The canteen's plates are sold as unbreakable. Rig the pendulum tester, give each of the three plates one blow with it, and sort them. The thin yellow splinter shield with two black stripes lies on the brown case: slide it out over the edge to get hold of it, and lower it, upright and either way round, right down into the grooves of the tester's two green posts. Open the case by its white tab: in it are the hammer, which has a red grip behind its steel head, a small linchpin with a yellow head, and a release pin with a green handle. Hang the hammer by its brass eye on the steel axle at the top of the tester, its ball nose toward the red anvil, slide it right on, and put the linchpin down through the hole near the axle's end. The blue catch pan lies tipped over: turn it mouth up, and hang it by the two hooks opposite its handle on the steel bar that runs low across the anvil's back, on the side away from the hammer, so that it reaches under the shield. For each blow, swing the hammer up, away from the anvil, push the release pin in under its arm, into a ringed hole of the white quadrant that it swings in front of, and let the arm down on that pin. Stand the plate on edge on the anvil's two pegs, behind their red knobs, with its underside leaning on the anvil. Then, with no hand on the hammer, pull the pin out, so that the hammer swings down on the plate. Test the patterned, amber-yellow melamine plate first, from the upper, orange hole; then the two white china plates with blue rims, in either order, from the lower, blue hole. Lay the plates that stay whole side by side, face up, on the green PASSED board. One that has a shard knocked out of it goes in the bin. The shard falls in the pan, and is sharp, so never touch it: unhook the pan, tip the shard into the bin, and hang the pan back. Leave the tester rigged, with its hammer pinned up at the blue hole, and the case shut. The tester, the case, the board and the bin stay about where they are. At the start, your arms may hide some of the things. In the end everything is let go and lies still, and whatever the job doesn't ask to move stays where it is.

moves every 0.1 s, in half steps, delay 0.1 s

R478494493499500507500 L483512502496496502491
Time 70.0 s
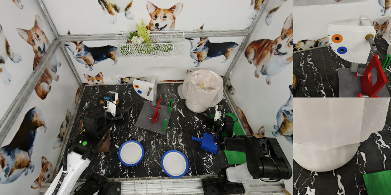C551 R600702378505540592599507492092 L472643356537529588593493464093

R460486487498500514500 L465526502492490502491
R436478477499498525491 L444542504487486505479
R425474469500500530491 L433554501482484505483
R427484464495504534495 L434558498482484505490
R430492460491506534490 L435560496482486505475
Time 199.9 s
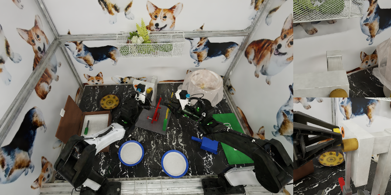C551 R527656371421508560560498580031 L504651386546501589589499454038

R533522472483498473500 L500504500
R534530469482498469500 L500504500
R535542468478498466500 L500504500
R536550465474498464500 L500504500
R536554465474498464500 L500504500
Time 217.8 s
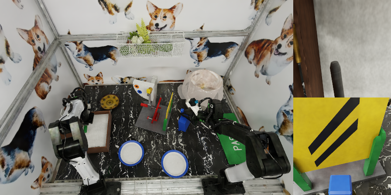C551 R551688374420536548553502585017 L408704365480598506598519505009

R483486511521486523490 L504462512510500502491
R486482507518488518490 L504462512510500502491
R488482504516490514490 L504462512511500503491
R491480500514492511490 L503462510509500504491
R493486499511494508490 L503462510508500503491
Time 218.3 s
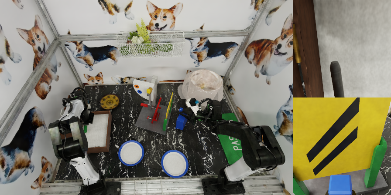C551 R549687376417528547550501587017 L408704365480598506598519505009

R494490497508494507490 L503462510510500502491
R495492496508494507490 L503462510510500502491
R495494496508494507490 L504462512510500502491
R495494496508496507490 L504462512510500502491
R495494498505496506490 L504462512511500503491
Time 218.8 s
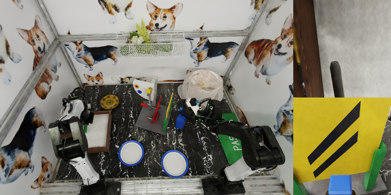C551 R549687376416528547549500587017 L408704365480598506598519505009

R495494498505496506490 L503462510509500504491
R495492498507496505490 L503462510509500504491
R495492498507496505490 L503462510510500502491
R495494498507496505490 L503462510510500502491
R495492498507496505490 L503462510510500502491
R500502496508496507508 L506462511510500502491
R507510492510496511500 L504462512511500503491
R512516489511496512500 L503466510508500503491
R514520488512494514500 L504472507506500503491
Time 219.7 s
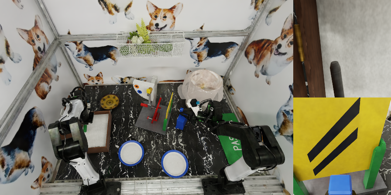C551 R551690375417527548550502586017 L408702365480598508598520505009

R510510488514492513500 L504476507505500502491
R508502489515492512500 L504476507
R503500489514494509500 L503476505
R502504487511494508500 L503476505505498502491
R503508489507494505500 L504476507505498502491
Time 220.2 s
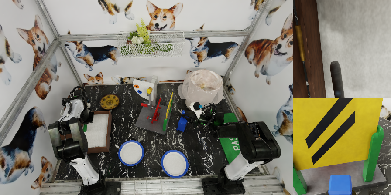C551 R553692374415522548550500587017 L408702365480598508598520505009

R507510487505494504500 L504478507505498502491
R511512486503496501500 L504476507505500502491
R514514484 L504478507505500502491
R517514480499496498500 L501478506505500502491
R519516476 L501478506505500502491
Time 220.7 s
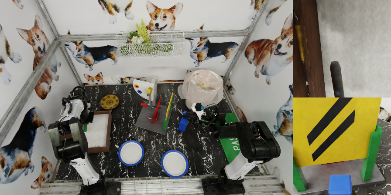C551 R556692373414520548548499588017 L409702365480598508598520505009

R523518475495498496500 L501478506505500502491
R522520473495498494500 L504478507505500502491
R524522472495498494500 L503478505505500502491
R523524470494496492500 L503478505
R525526469494496492500 L503480505
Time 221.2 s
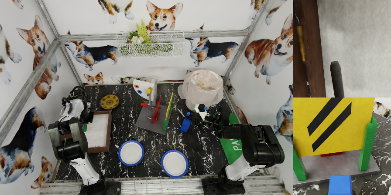C551 R561693371416524548549498587017 L409702365480598508598520505009

R525526469494496492500 L503482505
R523526470492496493500 L503482505
R523526470492496493500 L502482504
R512524476491494496500 L503482505
R510522477491494496500 L503482505
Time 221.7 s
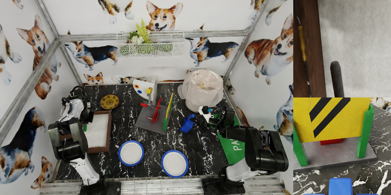C551 R567694368417529548550497587017 L409702365480598508598520505009

R509522478492496497500 L503482505
R510522477492496497500 L502484504
R505520479493496499500 L502484504
R505520479493496499500 L502486504
R506520481493496499500 L502488504
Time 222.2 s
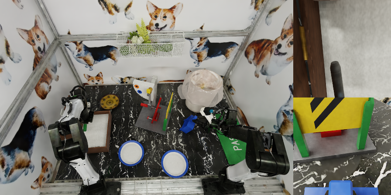C551 R569695367418533547549497587017 L409701366480597509598520505009

R510522479493496499500 L502488504
R506520481493496499500 L502490504
R501520484493498499500 L501492502
R497520486495498498500
R498518488
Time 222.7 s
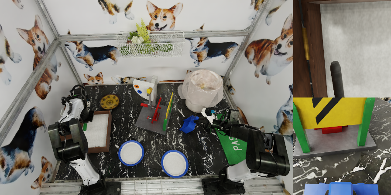C551 R571695365418534546548497588017 L409700366479597510598520505009

R496518488
R497518490494500501500
R497518490494500501500
R497518490494500501500
R497518490494500501500
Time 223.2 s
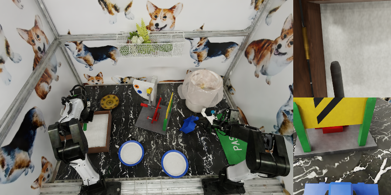C551 R571695365418534546548496588017 L409699366479597510598520505009

R497518490494500501500
R497518490494500501500
R497518490494500501500
R497518490494500501500
R498518492494500501500
R499518494494500501500
R501518493494500501500
R499518494494500501500
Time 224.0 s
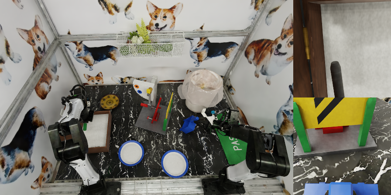C551 R571695365418533546548496588017 L409699366479597510598520505009

R499518494494500501500
R498518492494500501500
R499518494493500499500
R499518494493500499500
R499518494491500500500
R499518494493500499500
R508522489492500497500
R519528484488502495500
R526534480487502493500
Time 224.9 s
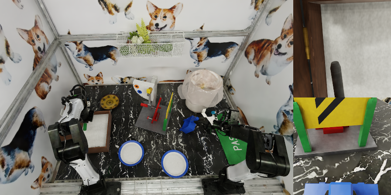C551 R571695364418533546547495588017 L409699366479597510598520505009

R526540477485500492500
R526542475486500489500
R524546476485498488500
R526550475485500485500
R525554478485500485500
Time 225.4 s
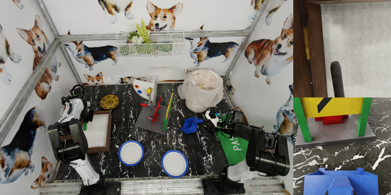C551 R577698362419536546548497588017 L409699366479597510598520505009

R523556479485500483500
R521556480485500483500
R519546485489500483500
R519530493495500487500
R515518499500500491500
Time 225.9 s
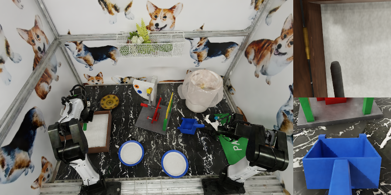C551 R580706358422545543548500588017 L409699366479597510598520505009

R513516500500500491500
R513514502501500493500
R513512502
R513512502500500496500
R513514502500500496500
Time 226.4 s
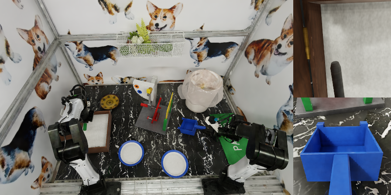C551 R582709357423549542548500588017 L409699366479597510598520505009

R511512503
R510506506
R508502507
R506498508
R505496509
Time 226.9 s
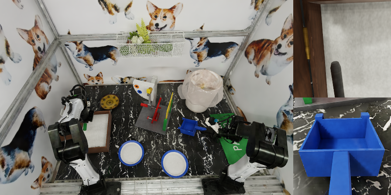C551 R583711356424550541548501588017 L409699366479597510598520505009

R505494509
R505494509
R505494509
R503494510
R503494510
R503494510
R503494510
R503494510
R503494510
R504498507505500502500
R504504503505500506500
R504508500507500510500
R504512495509500513500
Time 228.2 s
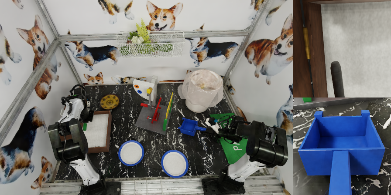C551 R584713356424550541548501588017 L409699366479597510598520505009

R502512495511498517500
R500512491512498519500
R498512492513498520500
R496510493515498519500
R495504494513498516500
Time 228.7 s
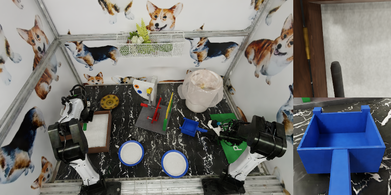C551 R585717356420541544548502587017 L409699366479597510598520505009

R495502494513498516500
R495502494513498516500
R495500494510498515517
R495496496510498511517
R495488498508498507511
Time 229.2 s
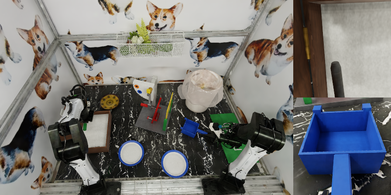C551 R585719355417534544548502588033 L409699366479597510598520505009

R495486498506498508500
R495488498505500506500
R495488498504500507500
R495486498506502512500
R493484499508502516500
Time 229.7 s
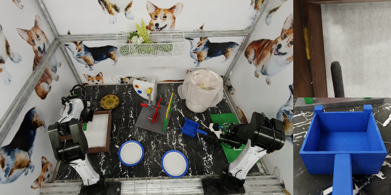C551 R585719355417533545547499588033 L409699366479597510598520505009

R490484498510502520500
R489486497510502520500
R491486496507502517500
R494486497505502513500
R494486497504502512500
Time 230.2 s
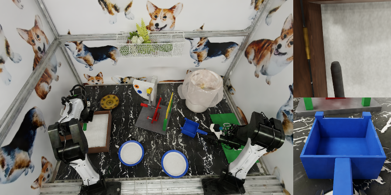C551 R585718356416527547548497588033 L409699366479597510598520505009

R493488495501502511500
R495490494501502511500
R495490494501500511500
R495488494500500509500
R495490494498500510500
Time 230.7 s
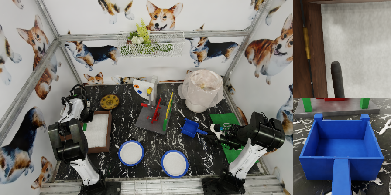C551 R585718356416526548549497587033 L409699366479597510598520505009

R493490495500500509500
R494490497500500509500
R495490496500500509500
R495490494500500509500
R495490494500500509500
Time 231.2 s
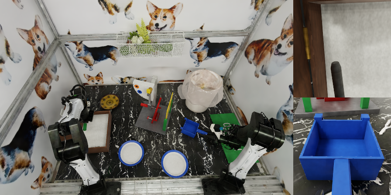C551 R585718356416526548549496587033 L409699366479597510598520505009

R492488497498500510500 L517492498503498494491
R493486499498500510500 L534486496509496486491
R492484502500500509500 L562474493512494476491
R491484505500498509500 L582466489516492467491
R493482504502498508500 L584474483513494464491
R492482502502498508500 L589478481511492460491
R492484502502498508500 L592480482510492459491
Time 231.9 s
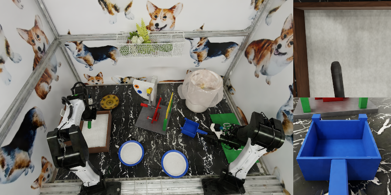C551 R585718357416526548549497587033 L420691366491597521599508509009

R491484500502498508500 L590482482508492460491
R491484500502498508467 L593478483510492459491
R491484500502498508467 L595474482511492456491
R491484500502498508484 L588476483509492457491
R491484500502498508484 L591472484509492457491
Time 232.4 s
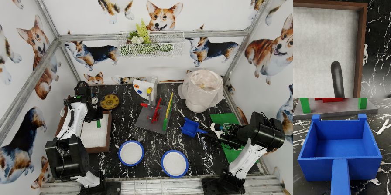C551 R585718357416526548549498587017 L435685364509595530598486512009

R491484500502498508484 L593472488508494455491
R491484500504498507490 L588474488507494458491
R491484500504498507490 L588470488508494455491
R491484500504498507490 L590466491510494454491
R490484498502498508490 L582468493511496456491
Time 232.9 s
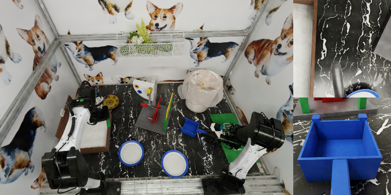C551 R585718357416526548550498587017 L450678361528589536593465514009

R490484498502498508490 L581466496511496456491
R490484498502498508490 L580466499509498457491
R490476498502498508490 L583464500509498457491
R489466497502498508490 L581462501509500457491
R483458502503494505490 L579460500509500457491
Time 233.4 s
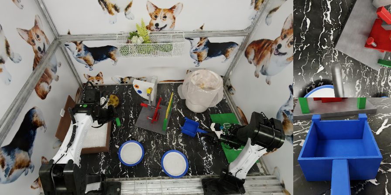C551 R585718357416526549550498587017 L464671359545579542583446513009

R479450507502492504490 L577458501509500457491
R468454517499490503490 L570460500508502460491
R465460523498488501490 L564462501507502465491
R463468528496488500490 L545474504506502472491
R466470531496488497490 L530484505503502480491
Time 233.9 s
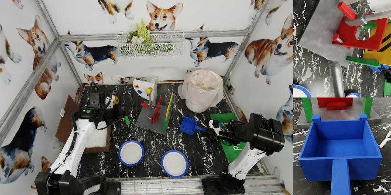C551 R580712359414527543544499590017 L475665357558568545572431511009

R469472532498488496490 L516494505502502487491
R471472531500490496490 L512496505502504490491
R477476521499492498490 L512496505503504492491
R479480516500494500490 L512496505503504492491
R481480515500494500490 L510496506503504492491
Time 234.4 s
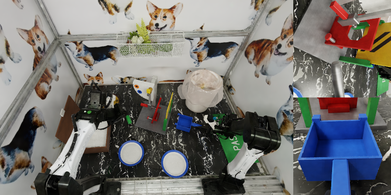C551 R576711364413531537539499592017 L476664358559566546570429512009

R477480516500494500490 L510496506503504494491
R481480515503494501490 L510496506503504494491
R482482514501494502490 L510496506503504494491
R482482514500494500490 L510496506503504494491
R481482516500494500490 L510496506503504494491
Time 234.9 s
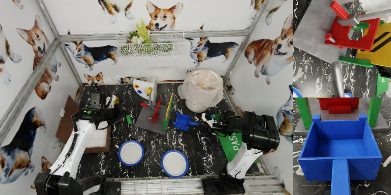C551 R574710367412533535536498593017 L476664358559566546570429513009

R480486513500494500490 L510496506503506494491
R485488506 L509498504503504494491
R488490504 L506502503502504495491
R490490503 L505504502
R490488503 L504504500
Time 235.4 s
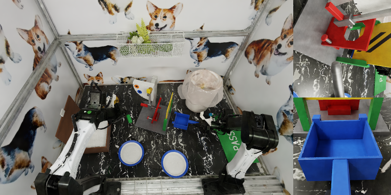C551 R573710368412534533535498594017 L477663358561564546568428510009

R490488503 L503504501
R490488503 L503504501
R490488503 L503504501
R490488503 L503504501
R490488503 L503506501
R492488502 L503506501
R496490500 L503506501
R498490501 L503504501
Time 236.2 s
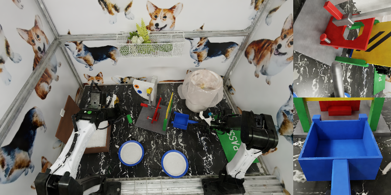C551 R572709368412534533534499594017 L477664358562564546568427510009

R498490501 L501504502
R498492501
R497492499
R497492499 L503504501
R497492499 L503504501
R497492499 L501504502
R497492499 L500504500
R497492499 L500504500
R497492499 L500504500
R491494500 L500504500
R488496502501498502490 L500504500
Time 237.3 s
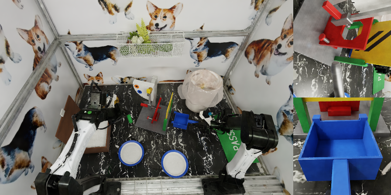C551 R572709368412534532534499594017 L477663358563563546567427509009

R483500502 L500504500
R482502505500500500490
R484504504
R483508502498502496490
R491510500
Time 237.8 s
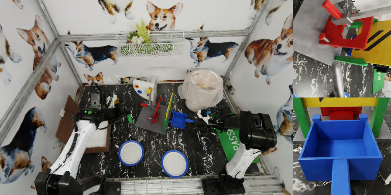C551 R568708369411533531533500595017 L477664358563563545567427510009

R492512502497502495490
R493514504499504494490
R495514503499504494490
R498514501501504493490
R504514500501504493490
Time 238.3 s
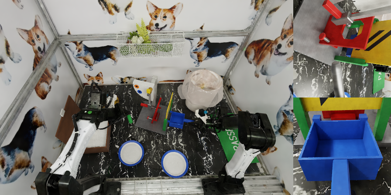C551 R565708370411533530532501595017 L477664358563563545567427509009

R506514499501504493490
R506514499499504494490
R506514499499504494490
R506512499499504494490
R505514497499504494490
R505512497499504494490
R505512497499504494490
R505512497501504493490
R505512497501504493490
R505512497502504495490
R505512497502504495490
R504512498502502495490
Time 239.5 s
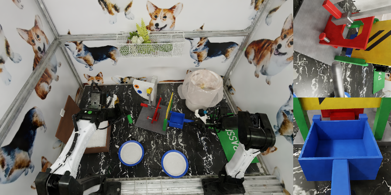C551 R566709370411534530533502595017 L477664358563563545567427509009

R504510500502502495490
R504510500502502495490
R504510500502502495490
R504510500502502495490
R504510500502502495490
R504510500
R504508498
R504506498
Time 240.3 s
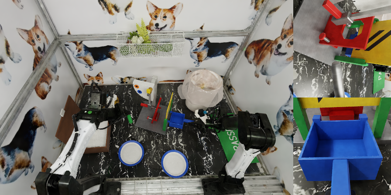C551 R566710370412535531533501594017 L477664358563563545567427509009

R502504499
hold
hold
R492502502
R482502505
R474500507
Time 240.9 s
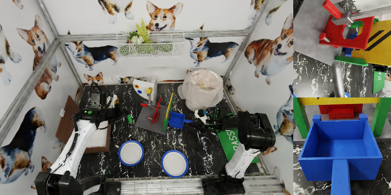C551 R565710370412536531533500594017 L477664358563563545567427509009

R470500511
R472498515
R473498517
R473500514
R475504513
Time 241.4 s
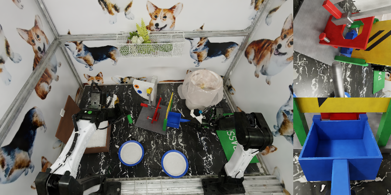C551 R559709372412536530532499595017 L477664358563563545567427509009

R480504513497504504490
R483506511497504504490
R485506510498504505490
R485504510499504507490
R485502510500504509490
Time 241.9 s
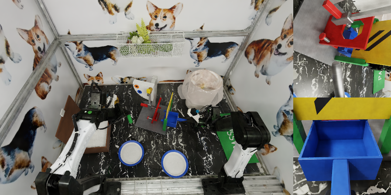C551 R555710373411534531533500595017 L477664358563563545567427509009

R485502510502502508490
R484498513502502508490
R483498511503502510490
R483498511503502510490
R482498509503500510490
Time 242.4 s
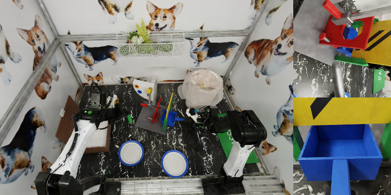C551 R553711374410530532534501594017 L477664358563563545567427509009

R487494509504500507490
R492492506
R496494505
R496496502
hold
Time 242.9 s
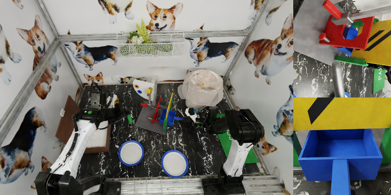C551 R551710375410528533534500594017 L477664358563563545567427509009

hold
hold
hold
hold
hold
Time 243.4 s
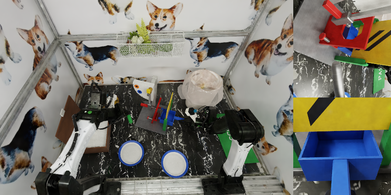C551 R551710375410527533534500594017 L477664358563563545567427509009

hold
hold
hold
hold
hold
R497500499
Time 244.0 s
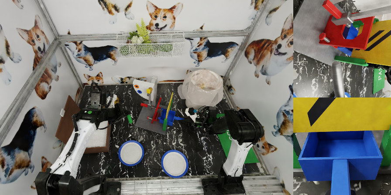C551 R551710375409527533534500594017 L477664358563563545567427509009

R494500501
R492500502
R491500505
R492500506
R493498508
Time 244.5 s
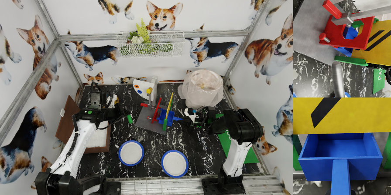C551 R549710374409527531533501595017 L477664358563563545567427509009

R492498511
R493498513
R494500514
R495500516503506496490
R496498518503506496490
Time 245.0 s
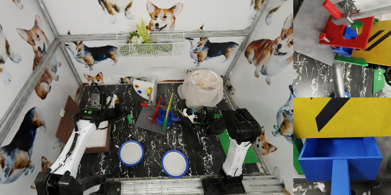C551 R547710374408526529531502595017 L477664358563563545567427509009

R495498521503506496490
R499498521503506496490
R499498521503508496490
R501498520503508496490
R501498520504506495490
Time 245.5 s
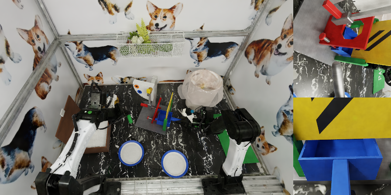C551 R546710374408526529531503595017 L477664358563563545567427509009

R501498520504506495490
R501498520504506495490
R501498520504506495490
R501498520504506495490
R502498521504506495490
R501498520504506495490
R501498520504506495490
R501498520504506495490
R501498520505506497490
R500498518505506497490
R500498518505506497490
R500498518505506497490
R500498518505506497490
R500498518505506497490
R500498518504506495490
R500498518504506495490
R500496518504506495490
R500498518504506495490
R500498518504506495490
R500498518504506495490
R500498518504506495490
R500498518504506495490
R500496518505506497490
R500496518505506497490
R500498518505506497490
R500498518505504497490
R500498513
